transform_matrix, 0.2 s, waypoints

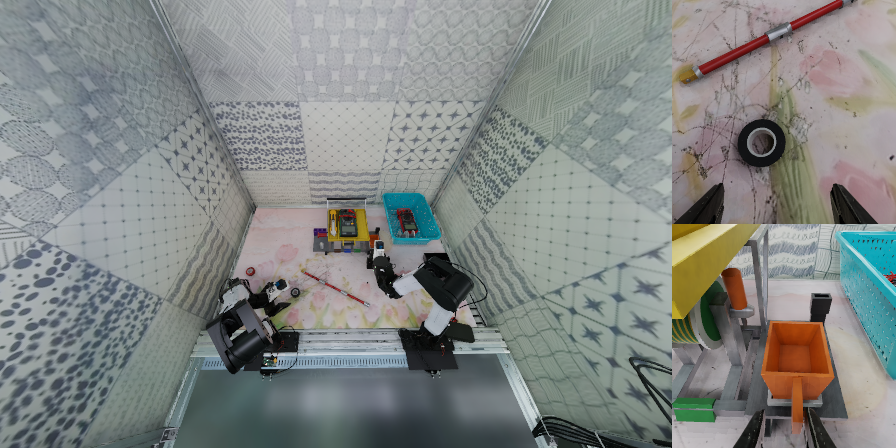R 372 -138 77, 95 3 -31, 3 -100 1, 25. L 160 276 53, 33 -65 -68, -89 -46 2, 69. Camera -113 57 887, 63 -1 -77, -1 -100 0
right matrix: 0.313 0.033 0.949 0.372 0.020 -0.999 0.028 -0.138 0.950 0.010 -0.313 0.077; gripper: 0.025
left matrix: 0.330 -0.886 0.326 0.160 -0.597 -0.463 -0.655 0.276 0.732 0.021 -0.681 0.053; gripper: 0.069

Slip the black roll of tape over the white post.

right matrix: 0.314 0.000 0.949 0.350 -0.002 -1.000 0.000 -0.146 0.949 -0.002 -0.314 0.085; gripper: 0.026
left matrix: 0.332 -0.868 0.370 0.184 -0.587 -0.497 -0.639 0.258 0.739 -0.005 -0.674 0.029; gripper: 0.070
